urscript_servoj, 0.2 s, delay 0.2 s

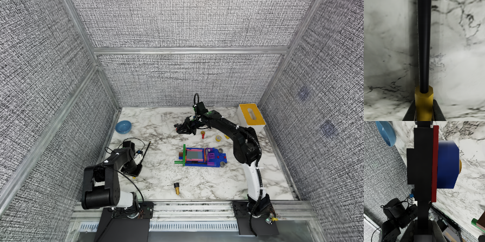R joints 29 129 108 -37 -51 64, 399 70 150, -8 84 -54, -38 -53 -76, 18. L joints 8 82 36 -46 -1 22, 187 334 14, -4 1 -100, -24 -97 0, 15. Camera -138 52 897, 64 0 -77, 0 -100 -1
servoj([0.5147, 2.2435, 1.8819, -0.6487, -0.8882, 1.1243]) # right
rq_move(207) # right
servoj([0.1387, 1.4245, 0.6327, -0.8082, -0.0230, 0.3831]) # left
rq_move(213) # left

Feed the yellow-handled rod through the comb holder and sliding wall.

rq_move(255) # right
servoj([0.1003, 1.5149, 0.9154, -1.0037, -0.0345, 0.8147]) # left
rq_move(255) # left
